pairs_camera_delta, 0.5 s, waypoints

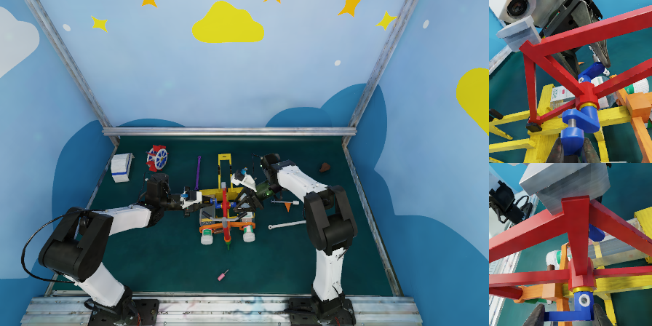R -27 151 833, -85 50 19, -4 -43 90, 39. L -127 139 843, 95 3 31, 8 94 -33, 15. Camera 871, 0 -63 -78

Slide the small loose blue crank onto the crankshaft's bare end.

R: position x=+0 y=+0 z=+0 rotation rx=+0.4 ry=-0.2 rz=-0.8 grip=+16 | L: position x=+0 y=+0 z=+0 rotation rx=+0.1 ry=-0.2 rz=-0.1 grip=-15
